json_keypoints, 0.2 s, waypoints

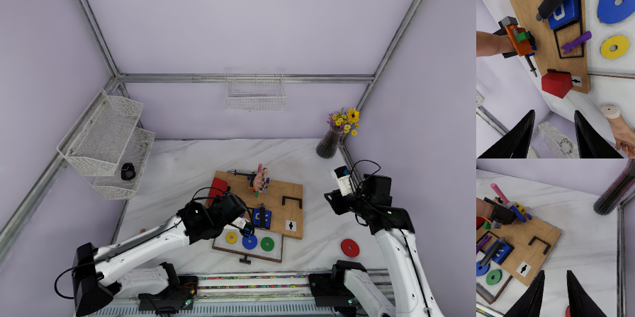R 253 -283 219, 68 22 -70, 31 -95 0, 30. L 215 113 195, 65 -9 -76, -67 41 -62, 57. Camera -119 71 883, 63 -2 -77, -2 -100 1
{"right": {"points": [171.1, -308.9, 303.1, 244.9, -259.1, 218.9, 260.2, -306.3, 219.0]}, "left": {"points": [137.4, 123.5, 286.1, 189.0, 129.1, 171.1, 240.9, 97.1, 219.0]}}

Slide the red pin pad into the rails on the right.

{"right": {"points": [171.2, -309.0, 303.0, 245.0, -259.1, 218.8, 260.4, -306.8, 218.9]}, "left": {"points": [143.6, 140.3, 291.7, 193.6, 128.3, 176.5, 250.2, 116.5, 228.6]}}
